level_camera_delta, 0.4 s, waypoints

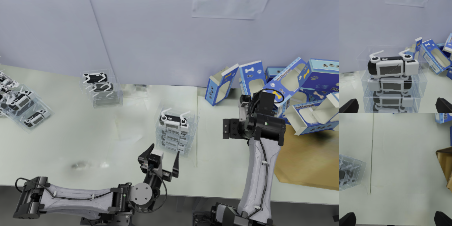R 244 667 363, 0 89 46, 100 2 -4, 91. L -21 673 285, 33 -2 94, 94 -4 -33, 91. Camera 960, -1 84 55, 100 1 0

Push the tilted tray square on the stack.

R500500500500500500501 L491510494499499505501
